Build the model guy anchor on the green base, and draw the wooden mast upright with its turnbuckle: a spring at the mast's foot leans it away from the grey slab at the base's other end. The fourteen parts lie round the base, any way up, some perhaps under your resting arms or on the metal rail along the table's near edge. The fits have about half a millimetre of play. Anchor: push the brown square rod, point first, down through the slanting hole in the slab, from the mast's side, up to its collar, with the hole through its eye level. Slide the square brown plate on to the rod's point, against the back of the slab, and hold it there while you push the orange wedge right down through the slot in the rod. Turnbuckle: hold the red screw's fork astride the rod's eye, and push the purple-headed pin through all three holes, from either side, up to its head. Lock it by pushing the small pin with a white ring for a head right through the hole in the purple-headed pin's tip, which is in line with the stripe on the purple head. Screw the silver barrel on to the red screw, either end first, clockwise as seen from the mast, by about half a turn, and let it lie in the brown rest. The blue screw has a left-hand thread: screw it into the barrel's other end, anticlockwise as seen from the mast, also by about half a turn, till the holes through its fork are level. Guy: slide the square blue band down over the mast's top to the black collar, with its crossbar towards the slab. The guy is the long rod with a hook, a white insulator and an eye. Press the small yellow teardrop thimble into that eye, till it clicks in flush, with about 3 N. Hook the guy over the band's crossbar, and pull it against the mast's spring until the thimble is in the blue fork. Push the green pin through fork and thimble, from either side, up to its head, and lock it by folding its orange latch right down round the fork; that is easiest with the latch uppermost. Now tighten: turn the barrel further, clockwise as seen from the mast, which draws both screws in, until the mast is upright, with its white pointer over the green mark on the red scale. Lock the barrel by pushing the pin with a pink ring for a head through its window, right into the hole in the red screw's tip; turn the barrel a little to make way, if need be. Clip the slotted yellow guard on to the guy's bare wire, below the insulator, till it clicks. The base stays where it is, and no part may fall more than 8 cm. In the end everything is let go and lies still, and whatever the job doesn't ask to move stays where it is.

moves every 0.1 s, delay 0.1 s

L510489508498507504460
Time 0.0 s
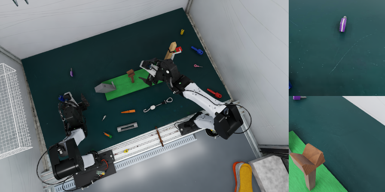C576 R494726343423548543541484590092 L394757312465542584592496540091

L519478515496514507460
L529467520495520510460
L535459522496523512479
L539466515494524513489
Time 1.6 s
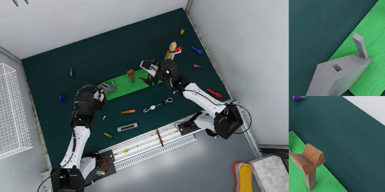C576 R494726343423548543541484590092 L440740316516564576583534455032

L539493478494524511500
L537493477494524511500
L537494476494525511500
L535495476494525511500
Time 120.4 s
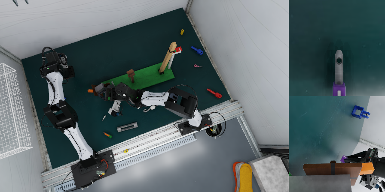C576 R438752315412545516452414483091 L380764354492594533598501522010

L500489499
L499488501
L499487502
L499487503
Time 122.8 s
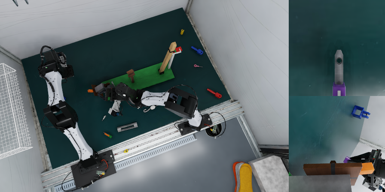C576 R438752315413546516452414484082 L380762353492594533598501522010

R543496499487517492468 L500497501
R546489502487520492488 L500497501
R535491503490517494494 L501497500
R536498504490517493500 L500497500
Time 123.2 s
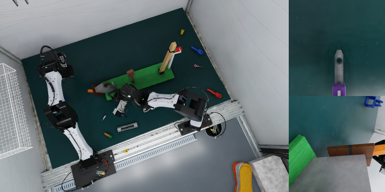C576 R450751315419554523445417499041 L380762353492594533598501522010

R541506506489518491500 L501498500
R542508506490516491500 L501498500
R544504509490517492500 L501498500
R545503511491518493500 L501498500
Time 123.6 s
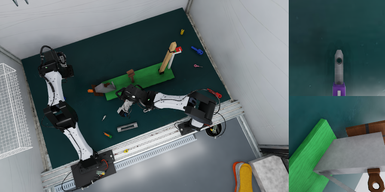C576 R461751316427562530440422515040 L380762353492594533598501522010

R544504510491517492500 L500498500
R546506510491517492500 L501498500
R547506510491518492500 L501498500
R547508509491517492500 L501498500
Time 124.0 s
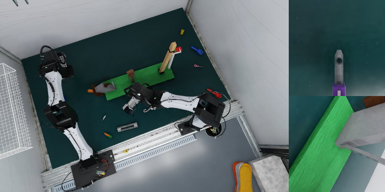C576 R473751320436568536438427530040 L380762353492594533598501522010

R548508509491517491500 L500498500
R549508509491517491500 L500498500
R548508508492517491500 L500498500
R550509506492517491500 L500498500
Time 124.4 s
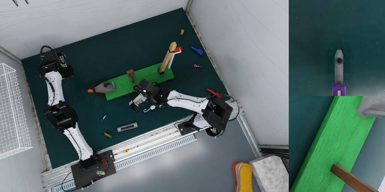C576 R487752324448575540440434545040 L380762353492594533598501522010

R551509505491518491500 L500498500
R549509505491517491500 L501498500
R549508504491517491500 L500498500
R551509503491517491500
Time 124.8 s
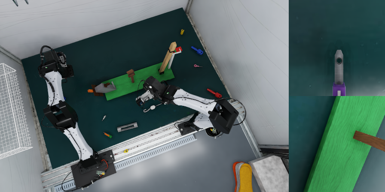C576 R500754327460581542445442560040 L380762353492594533598501522010

R548509501492516491500
R549509500491517491500 L501498500
R550508499491518491500 L500498500
R547508499491516492500 L500498500
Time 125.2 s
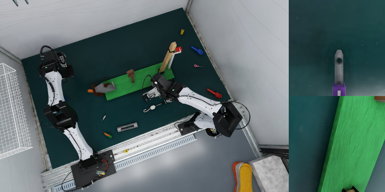C576 R514755330473587542452450572040 L380762353492594533598501522010

R548507497491517492500 L501498500
R549507495490517492500
R544507494491516492500
R545506493491516492500
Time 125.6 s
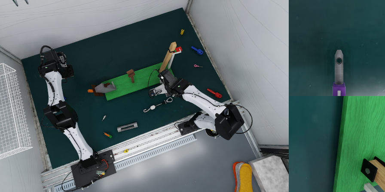C576 R527756332485591539463458583040 L380762353492594533598501522010

R547506492490517492500
R542505492491515493500
R543503491491517492500
R544502490490518492500
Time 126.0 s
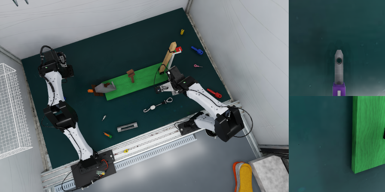C576 R540758333497594534476466591040 L380762353492594533598501522010

R537501491491515493500
R539499491491516493500
R540497492491517494500
R534497494492515495500
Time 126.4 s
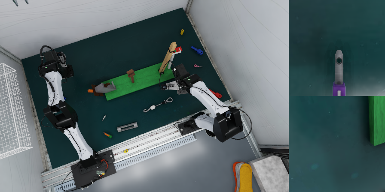C576 R552759332507596527491474596040 L380761353492594533598501522010

R536498492491516494500
R538499490489517493500
R532499491490514494500
R534499490490516494500
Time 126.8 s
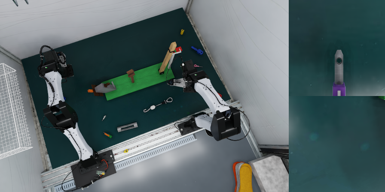C576 R563758332515597519508480598040 L380761353492594534598501522010

R537499489489517494500
R532499490490514495500
R534499489490515494500
R537499488489516494500
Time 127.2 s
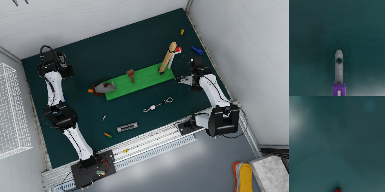C576 R574759331522597509525486596040 L380761353492594533598501522010

R531499489490514495500
R535500488489515495500
R533500487489513495500
R533500487489513496500
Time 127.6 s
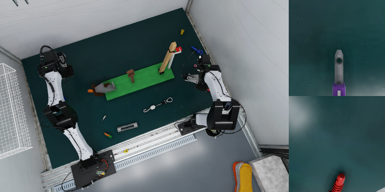C576 R585760330526597499540490591040 L380761353492594533598501522010

R529500487490511496500
R523500488490508496500
R519500488491507497500
R516499489491505498500
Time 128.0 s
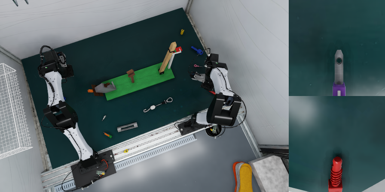C576 R594761329528596490552494585040 L380761353492594533598501522010

R513498490492504498500
R508498491493503498500
R507498490493502499500
R508499489493503499500
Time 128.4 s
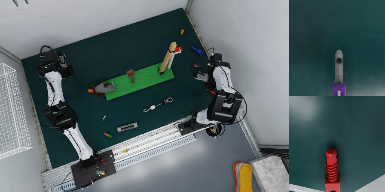C576 R598761328529595487556495583040 L380761353492594533598501522010

R510499489492503499500
R509499490492503499500
R505498491493502499500
R503497491494501500500
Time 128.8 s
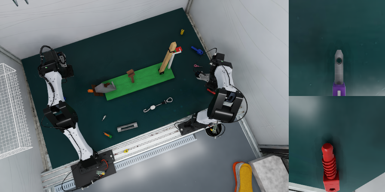C576 R601762328529594484559496581040 L380761353492594533598501522010

R501497491494500500500
R500497491494500500500
R500497492494499500500
R500497492494499500500
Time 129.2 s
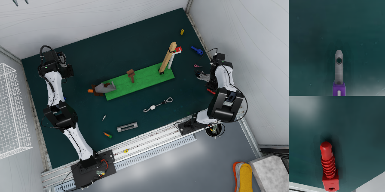C576 R601762327529594484559496580040 L380761353492594533598501522010

R500497492494499500500
R500497492494500500500
R500497492494500500500
R499498492495500500500
R499498492495500500500
R499499493495500500500
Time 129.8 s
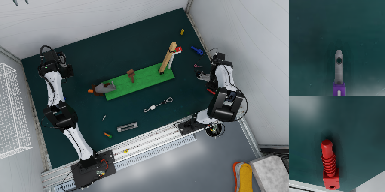C576 R601761327529594482559497580040 L380761353492594533598501522010

R499499493496499500500
R499499494496499500500
R499499494496499500500
R499499494496500500500
R499499494496500500500
R499499494496500500500
R499499494496499500500
R499499494496499500500
R499499495497500500500
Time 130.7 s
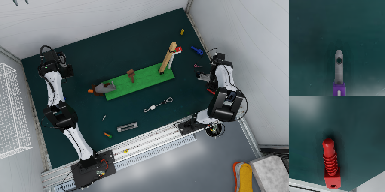C576 R601761327529594481559497580040 L380761353492594533598501522010

R499499495497500500500
R499499495497500500500
R499499496497500500500
R499499496
R500499496
R500499496
R499499496
R499499496
R496510498497498501500
R494518499497497501500
R493524500498496501500
R493521499498496500500
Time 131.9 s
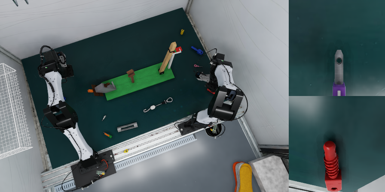C576 R601764326529593480559499581040 L380761353492594533598501522010

R496517500
R500514500
R501511498
R501511496
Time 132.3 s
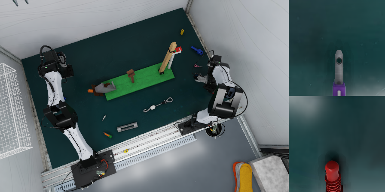C576 R600768327530594481558499582040 L380761353492594533598501522010

R501511495
R502512494
R502513494
R503513494
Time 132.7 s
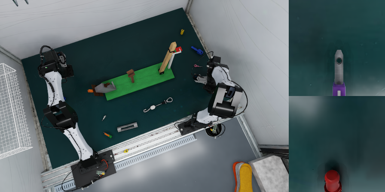C576 R600771326530594481557498582040 L380761353492594533598501522010

R503513494
R502510494
R502506495
R501504496
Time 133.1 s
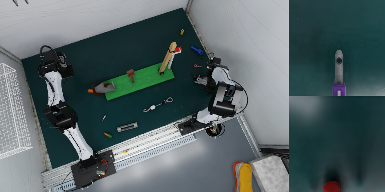C576 R601773326530594481557498582040 L380761353492594533598501522010

R500504495
R500504495
R500504495
R500504494
R500504494
R500504494
R500503494
R500504494
R500503494
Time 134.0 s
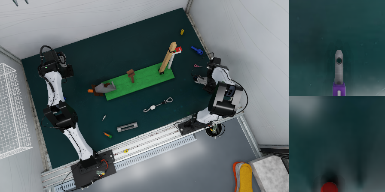C576 R601773326530594482556498583040 L380761353492594533598501522010

R500503495
R499503495
R499503495
R499503495
R500503495
R500502495
R500502496
R499502496
R499502496
R499502496
R499502496
R499502496
R499502496
R500502496
R500501497
R499501498
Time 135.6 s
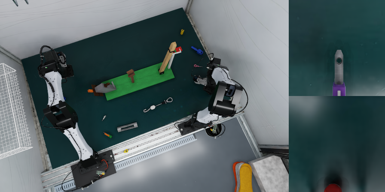C576 R601774326530593481556499583040 L380761353492594533598501522010

R499501498
R499501498500501501460
R499501498500501501460
R499501499500501501483
R500501500500501501485
